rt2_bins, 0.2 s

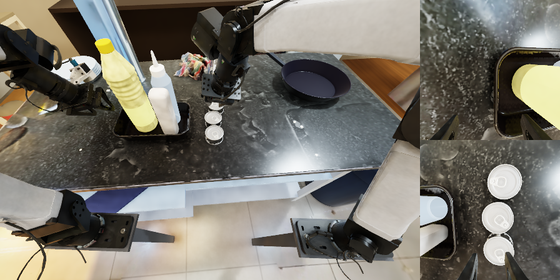R 342 2 126, 31 20 -93, 5 -98 -19, 32. L 333 371 101, 31 -21 -93, 6 -97 24, 70. Camera -21 2 459, 56 3 -83, 3 -100 -1

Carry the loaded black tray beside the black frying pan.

0 132 144 121 133 130 128 169 128 128 128 127 128 129 65
